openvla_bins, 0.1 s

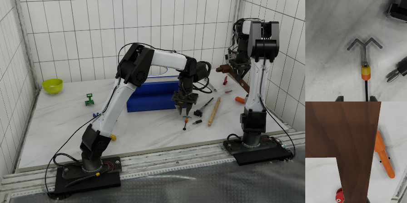R 408 -110 1298, 0 87 49, 94 -17 31, 12. L 139 48 1206, 3 81 59, 95 16 -26, 24. Camera 685, 0 -87 -49

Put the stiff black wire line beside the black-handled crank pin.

128 128 128 128 128 128 0 128 127 128 127 128 128 69
